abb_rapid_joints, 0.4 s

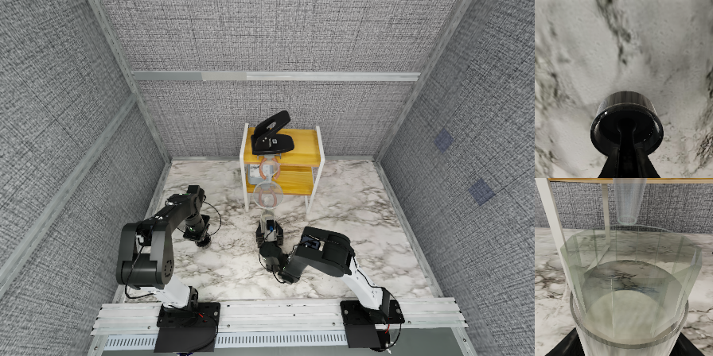R joints 65 132 50 69 58 12, 317 40 53, 99 10 -12, 10 -99 0, 61. L joints 0 92 55 -53 0 -77, 262 303 56, 1 0 -100, 97 -22 1, 14. Camera -135 58 882, 65 -2 -76, -1 -100 1
T_ROB_R: MoveAbsJ [65.0,132.2,49.7,69.0,58.5,12.2], vmax, fine, tool0;
T_ROB_R: g_MoveTo 60.9;
T_ROB_L: MoveAbsJ [-0.3,91.9,55.3,-53.2,-0.2,-77.5], vmax, fine, tool0;
T_ROB_L: g_MoveTo 14.1;

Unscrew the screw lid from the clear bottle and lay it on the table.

T_ROB_R: MoveAbsJ [62.8,135.6,53.0,69.2,56.2,11.0], vmax, fine, tool0;
T_ROB_R: g_MoveTo 20.6;
T_ROB_L: g_MoveTo 0.0;
